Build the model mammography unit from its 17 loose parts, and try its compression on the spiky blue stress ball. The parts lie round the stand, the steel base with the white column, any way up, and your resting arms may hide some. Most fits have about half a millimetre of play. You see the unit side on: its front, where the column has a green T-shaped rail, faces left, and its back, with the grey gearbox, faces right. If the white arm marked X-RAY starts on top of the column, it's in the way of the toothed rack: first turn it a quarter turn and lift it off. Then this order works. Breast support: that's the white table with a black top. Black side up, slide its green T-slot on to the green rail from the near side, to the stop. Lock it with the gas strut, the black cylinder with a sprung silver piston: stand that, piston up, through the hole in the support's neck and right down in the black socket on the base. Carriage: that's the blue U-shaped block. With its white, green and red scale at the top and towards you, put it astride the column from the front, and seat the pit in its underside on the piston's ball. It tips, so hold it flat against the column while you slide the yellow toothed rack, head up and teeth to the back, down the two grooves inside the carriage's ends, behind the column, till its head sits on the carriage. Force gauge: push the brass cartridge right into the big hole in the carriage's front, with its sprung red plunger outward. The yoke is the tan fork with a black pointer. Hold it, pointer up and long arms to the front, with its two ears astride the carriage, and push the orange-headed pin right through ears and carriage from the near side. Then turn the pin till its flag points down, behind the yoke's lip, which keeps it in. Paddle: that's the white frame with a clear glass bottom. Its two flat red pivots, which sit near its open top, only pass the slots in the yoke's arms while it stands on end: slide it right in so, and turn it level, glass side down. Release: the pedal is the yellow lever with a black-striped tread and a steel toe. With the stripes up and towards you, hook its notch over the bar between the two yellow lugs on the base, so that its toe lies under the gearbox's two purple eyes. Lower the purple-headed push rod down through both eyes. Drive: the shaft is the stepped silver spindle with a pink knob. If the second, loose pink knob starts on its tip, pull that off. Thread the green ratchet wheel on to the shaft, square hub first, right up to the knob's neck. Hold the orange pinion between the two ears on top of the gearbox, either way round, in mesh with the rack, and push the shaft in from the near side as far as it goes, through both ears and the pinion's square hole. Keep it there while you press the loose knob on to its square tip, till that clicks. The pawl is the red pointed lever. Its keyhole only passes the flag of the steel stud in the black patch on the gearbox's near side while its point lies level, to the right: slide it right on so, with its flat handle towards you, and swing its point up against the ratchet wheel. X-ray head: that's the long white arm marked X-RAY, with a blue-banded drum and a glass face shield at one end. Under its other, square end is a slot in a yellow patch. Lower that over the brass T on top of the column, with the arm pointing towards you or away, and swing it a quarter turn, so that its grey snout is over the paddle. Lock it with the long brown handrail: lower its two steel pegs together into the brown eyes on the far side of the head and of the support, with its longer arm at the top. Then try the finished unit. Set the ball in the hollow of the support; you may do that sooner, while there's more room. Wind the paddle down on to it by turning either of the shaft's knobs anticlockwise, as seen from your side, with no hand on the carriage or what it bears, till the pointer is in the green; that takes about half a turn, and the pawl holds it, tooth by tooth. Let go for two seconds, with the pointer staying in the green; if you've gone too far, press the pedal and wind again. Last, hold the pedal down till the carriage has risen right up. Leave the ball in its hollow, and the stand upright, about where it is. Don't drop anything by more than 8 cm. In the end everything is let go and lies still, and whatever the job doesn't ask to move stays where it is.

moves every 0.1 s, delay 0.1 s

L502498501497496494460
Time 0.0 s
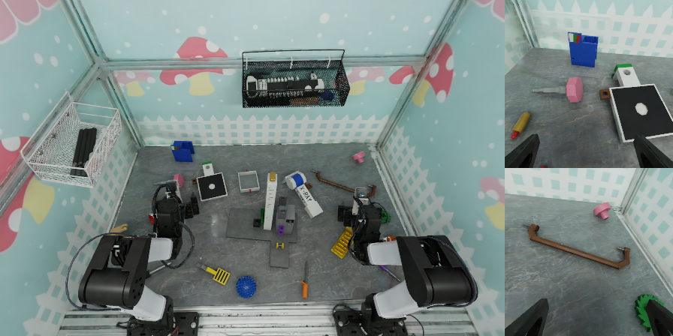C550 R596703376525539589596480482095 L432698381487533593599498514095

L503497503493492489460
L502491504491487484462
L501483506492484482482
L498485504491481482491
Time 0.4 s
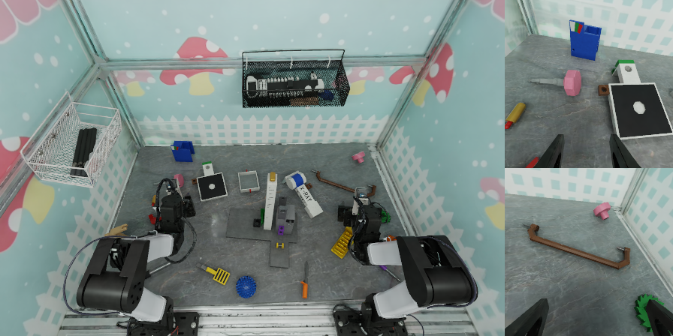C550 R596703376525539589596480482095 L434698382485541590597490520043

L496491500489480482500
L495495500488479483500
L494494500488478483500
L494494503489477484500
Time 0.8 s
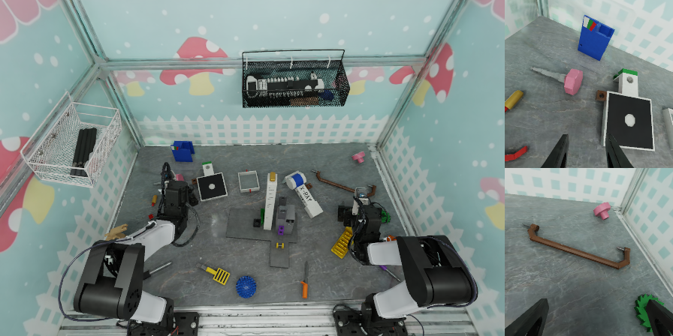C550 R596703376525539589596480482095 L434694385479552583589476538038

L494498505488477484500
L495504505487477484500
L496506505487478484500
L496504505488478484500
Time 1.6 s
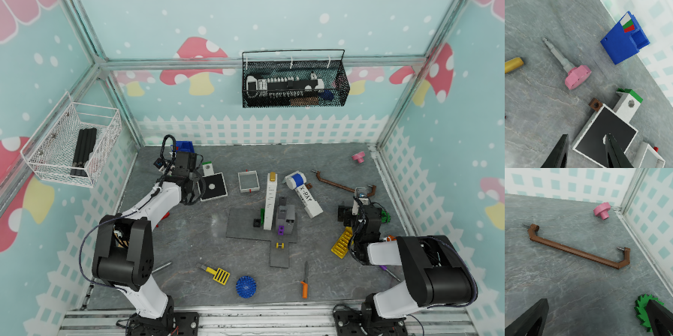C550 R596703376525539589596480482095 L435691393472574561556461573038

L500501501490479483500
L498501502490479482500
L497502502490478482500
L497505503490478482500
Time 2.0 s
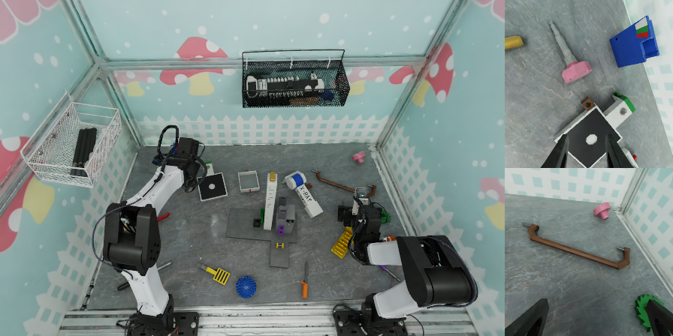C550 R596703376525539589596480482095 L436690398475582551535458584038

L498508503489479482500
L499513504489479482500
L500516504489479482500
L501521504489479483500
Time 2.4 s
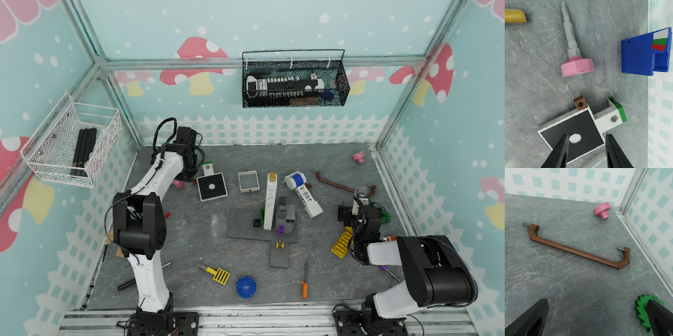C550 R596703376525539589596480482095 L436691403481589541510460591038

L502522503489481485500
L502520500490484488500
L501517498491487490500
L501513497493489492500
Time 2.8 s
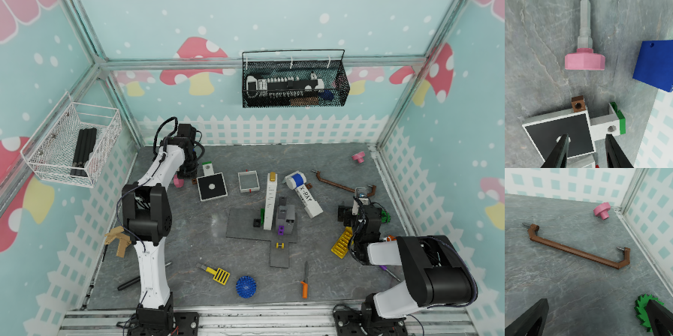C550 R596703376525539589596480482095 L437698406488594532489467594038

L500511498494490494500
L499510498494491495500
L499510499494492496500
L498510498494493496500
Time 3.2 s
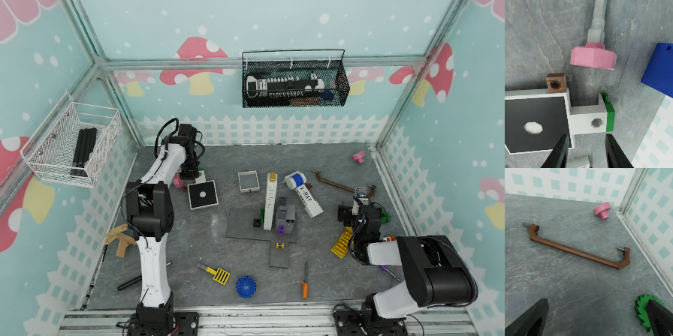C550 R596703376525539589596480482095 L438701407491596528480471594038

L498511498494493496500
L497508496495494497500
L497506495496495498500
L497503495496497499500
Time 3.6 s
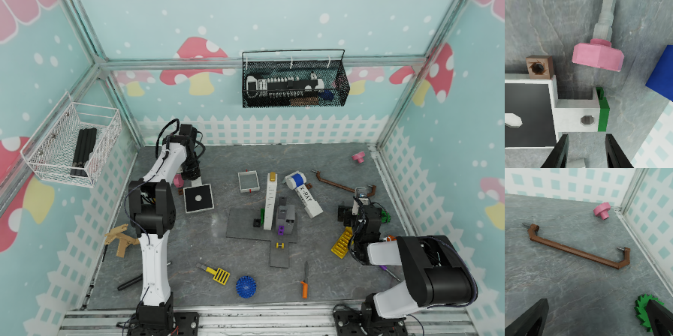C550 R596703376525539589596480482095 L439703408493596526475474593038

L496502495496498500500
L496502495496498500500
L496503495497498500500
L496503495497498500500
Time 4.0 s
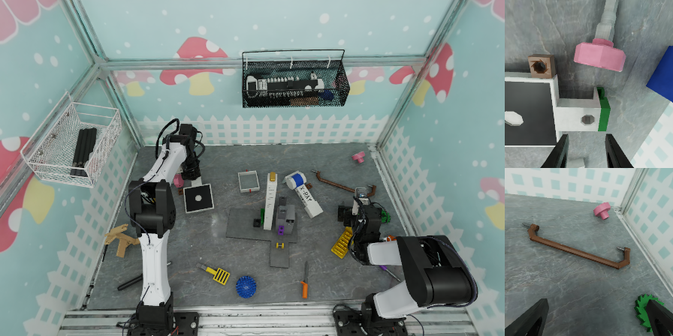C550 R596703376525539589596480482095 L438703408494597525473475593038

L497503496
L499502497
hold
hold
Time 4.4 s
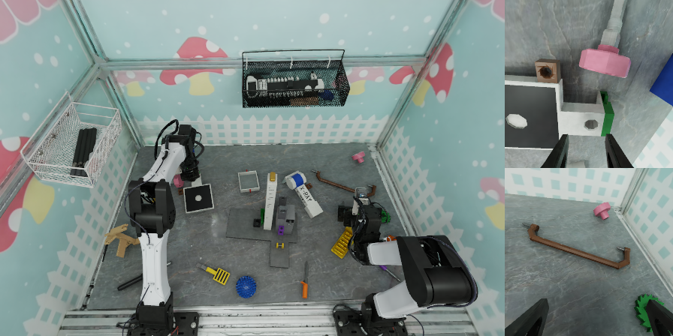C550 R596703376525539589596480482095 L438704407493597522472477593038

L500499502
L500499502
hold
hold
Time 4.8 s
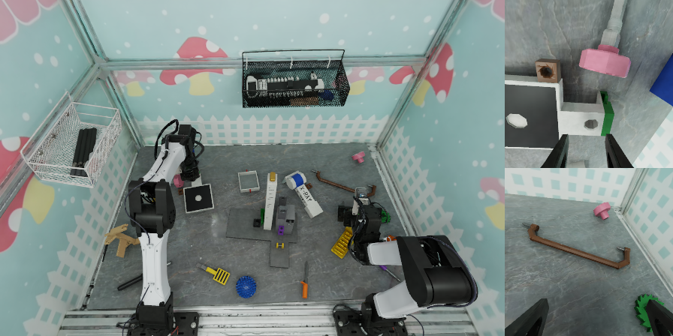C550 R596703376525539589596480482095 L438704407493597522472477593038

hold
L490502489500502501500
L482503480500503501500
L477503474500504501500
L483489485504504500500
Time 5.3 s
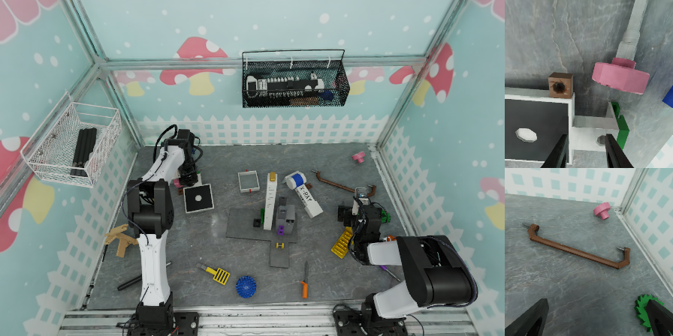C550 R596703376525539589596480482095 L435709402493598517472482594038

L488480495508505500500
L493481496508505500500
L493487491505505500500
L491490491504504500500
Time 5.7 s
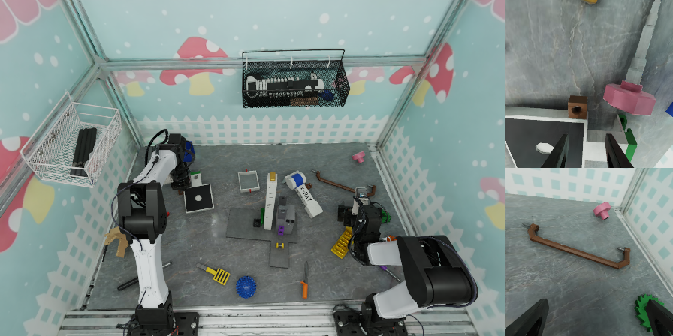C550 R596703376525539589596480482095 L430708397493598518474480595038

L492489493504504500500
L494488494505503500500
L495487495505503500500
L495487494505503500500
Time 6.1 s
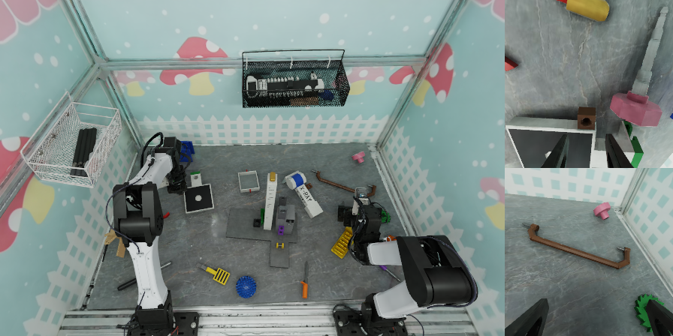C550 R596703376525539589596480482095 L427709395494598518475481595038

L494488495505503500500
L496488496504503501500
L498488498504503501500
L500487500504503500500
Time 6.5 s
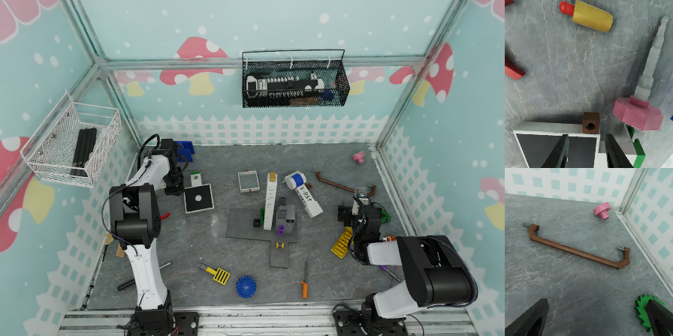C550 R596703376525539589596480482095 L425709393494598519476480595038

L501487499504502500500
L501488499504502500500
L500488499504502500500
L500489500504501500500
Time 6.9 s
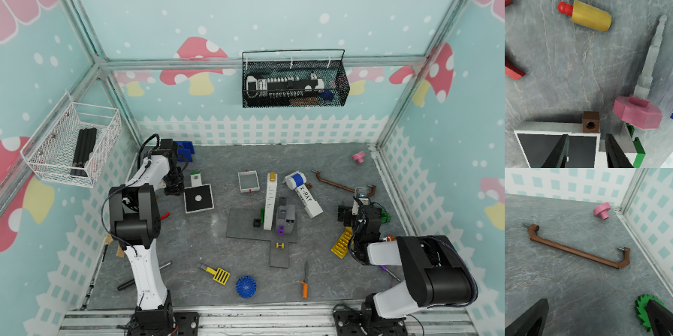C550 R596703376525539589596480482095 L425708393494598520477480595038

L500493501
hold
L500502499
L500503499
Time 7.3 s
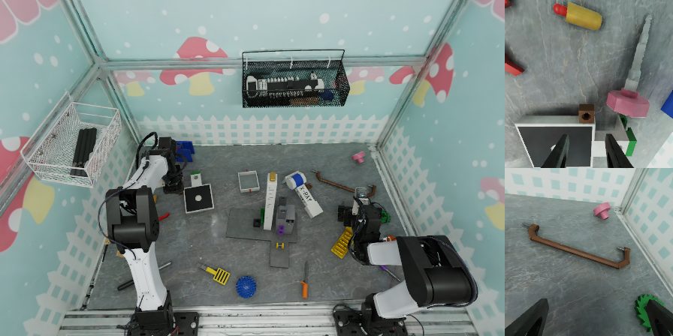C550 R596703376525539589596480482095 L426705393494597523478476595038

hold
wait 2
L500510503
L500516505
L500521506
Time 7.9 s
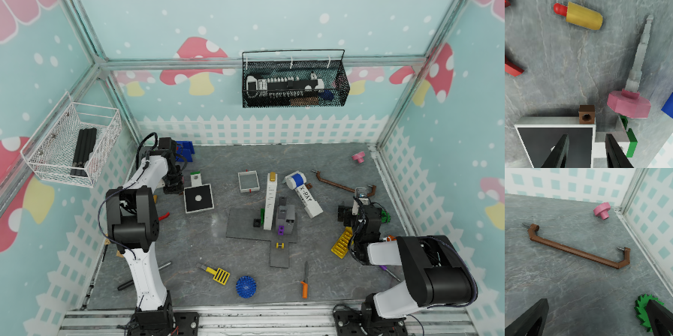C550 R596703376525539589596480482095 L425706393494597524478476594038

L500521505
L500523504
L500523503
L500523503
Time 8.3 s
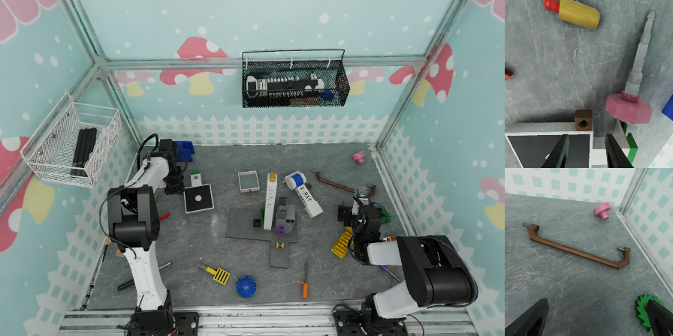C550 R596703376525539589596480482095 L425708395494597525478474594038

L499523503
L499520502
L499520501
L500520501
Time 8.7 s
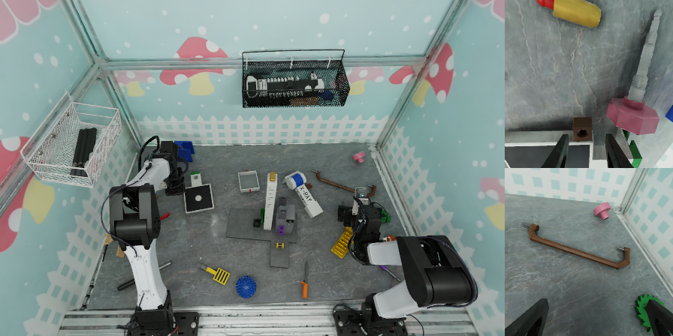C550 R596703376525539589596480482095 L425711396494597525478474594038

L500520501
L500519500
L500516499
L500514499
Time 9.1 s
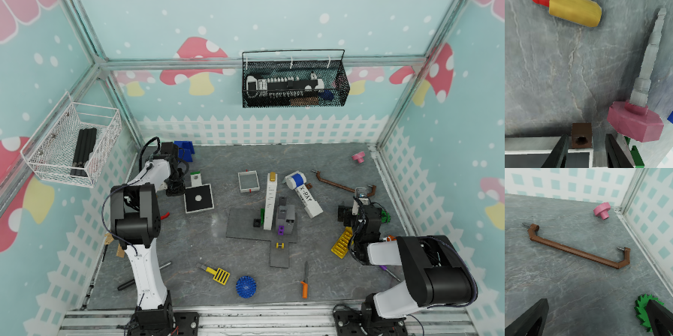C550 R596703376525539589596480482095 L425713396494597525478474594038

L500513499
L500513499497500500500
L500511499
L500506499
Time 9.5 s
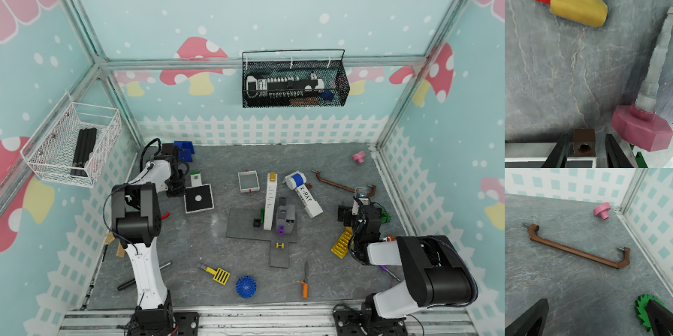C550 R596703376525539589596480482095 L425716396494597523478476594038

hold
hold
hold
L500500500500500500461
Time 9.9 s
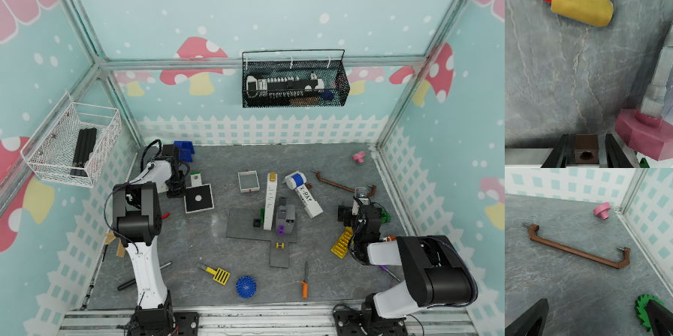C550 R596703376525539589596480482095 L425717396494597523478476595038

L500500500500500500461
L500500500500500500481
L500500500500500500481
L500500500500500500481
L501492500
L501485499
L502477499
L502470501
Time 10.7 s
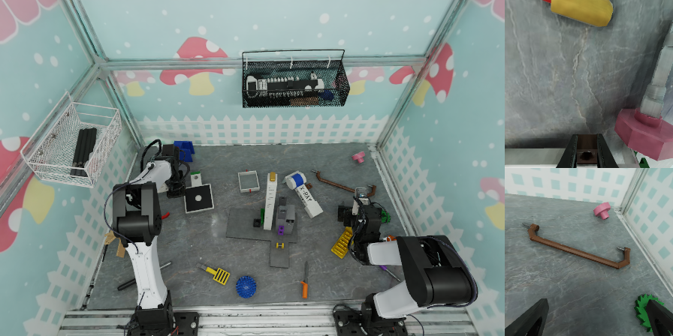C550 R596703376525539589596480482095 L425717396494597522478477595020

L502471502
L502474505503500501490
L502478505504500501490
L502479506504500501490
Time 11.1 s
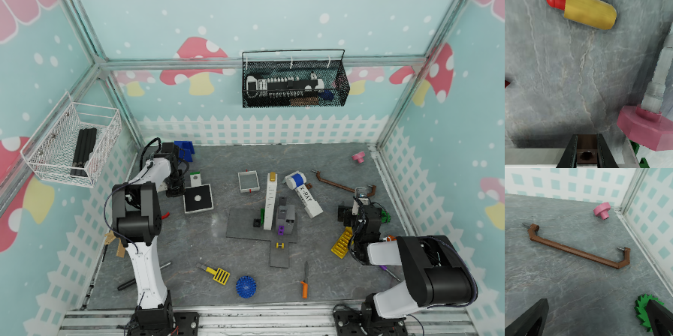C550 R596703376525539589596480482095 L425714394494598519477481595020

L502479508505500500490
L502479508505500500490
L501481508506500500490
L501484505504500500490
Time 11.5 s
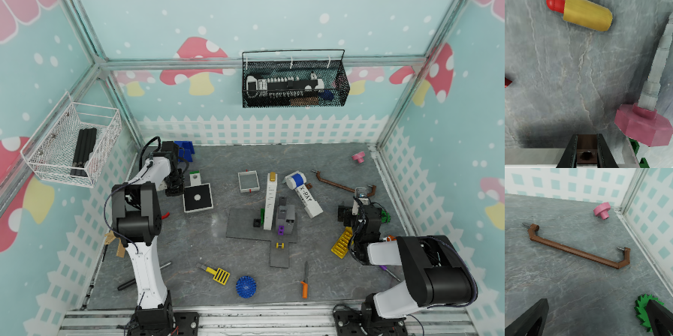C550 R596703376525539589596480482095 L425713395494598519477480595020

L501488503503499500490
L501491503
L500495502
hold
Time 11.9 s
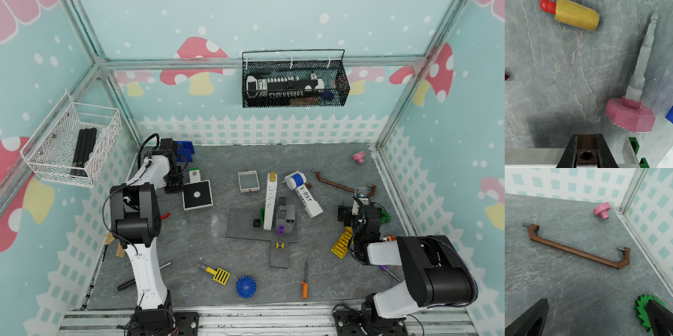C550 R596703376525539589596480482095 L425710396494597522477477595020

hold
hold
R486500493498497501500 L503498498500503500490
R473499487497494502500 L507496497499506500490
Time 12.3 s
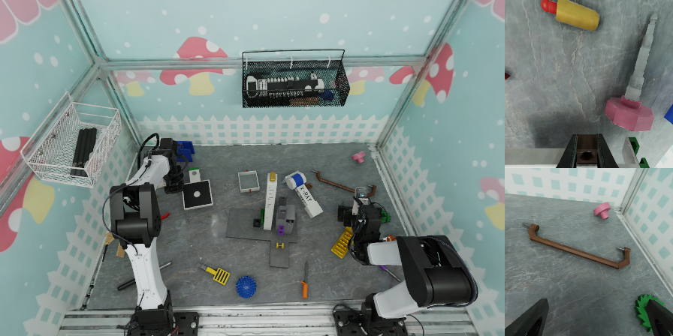C550 R596703375525539589596480482095 L425709396493597522477477595020

R463498481496491502500 L511495495499508500490
R462499478495492503500 L514495494498511500490
R464505476493493504500 L515495493498512500490
R466509476492494504500 L514496493497512500490
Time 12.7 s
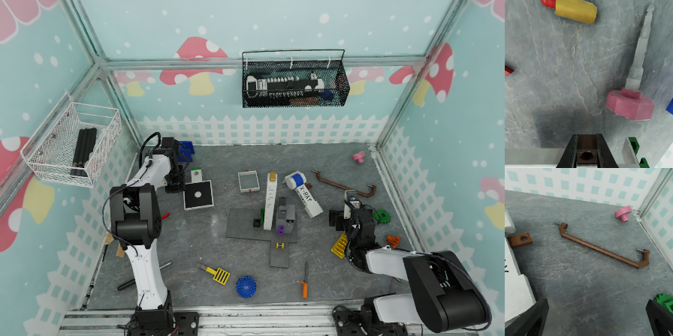C550 R583701371513541590598482495095 L427707395494597522482477596020

R467512474492495504500 L517495490497514500490
R467512474493495504500 L520494488496517500490
R469511474494496504500 L522493487496519500490
R470508475495496504500 L522494486495520500490
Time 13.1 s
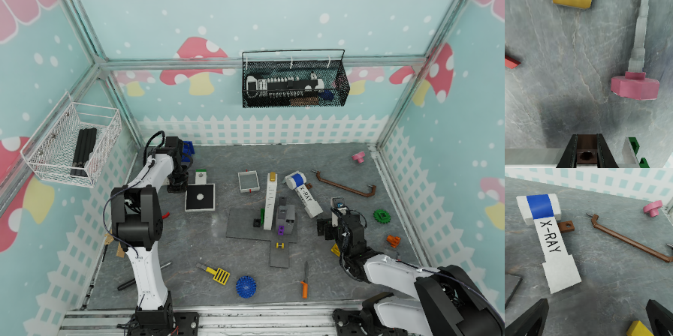C550 R569703364500546589599485507095 L431705393495598521494479598020

R470505475497497504500 L521496485495521500490
R471504476497497503500 L519497485494521501490
R472503475498497503500 L519498486495521501490
R473502475499498503500 L519499486495521501490
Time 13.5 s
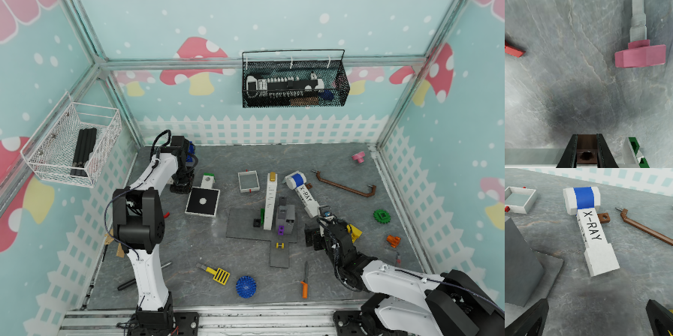C550 R556704356489549586598489519095 L437703390497598518512483598020

R473499475501498503500 L518500487495520501490
R474500475501498504500 L517501487494520501490
R475500475502498504500 L517502487494521501490
R476500476501498504500 L517503488495521501490
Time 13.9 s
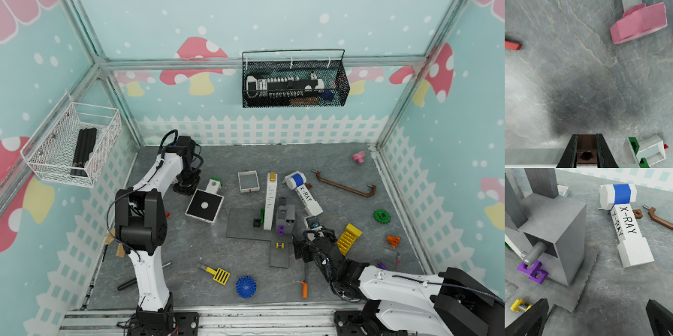C550 R544704347479549584595492529095 L442702387497599516529486595020

R475502476501497505500 L518504487495521500490
R474503478501497505500 L519504487495521500490
R471502479502497506500 L520504486495521500490
R467499482503496508500 L520504484495521500490
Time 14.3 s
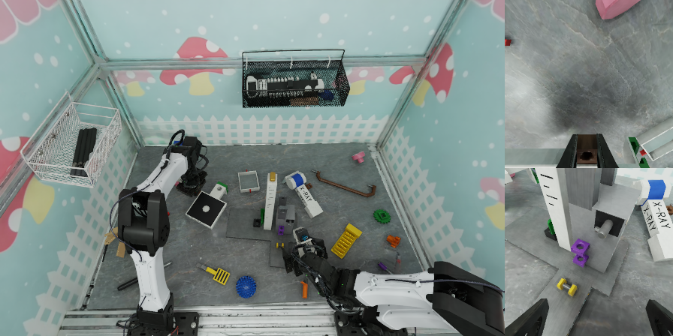C550 R534707337469549581592494539095 L447701386499599514546488588020

R464495484504496511500 L521504483495521500490
R461491486505496513500 L520503482494521500490
R470486493505499513500 L522503478494523500490
R481483501504502511500 L524503474493526501490
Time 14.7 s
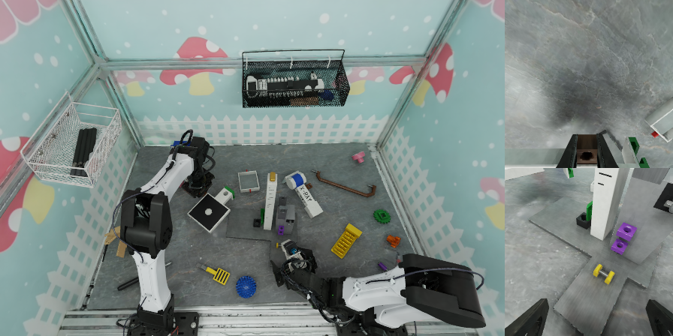C550 R524711329460549578588496548095 L453700384500599513562490578020

R490482506504504510500 L525501471493528502490
R494486505503504507500 L525502468492529503490
R495488504502504505500 L523505466491529504490
R496490504502503504500 L522507466490529505490
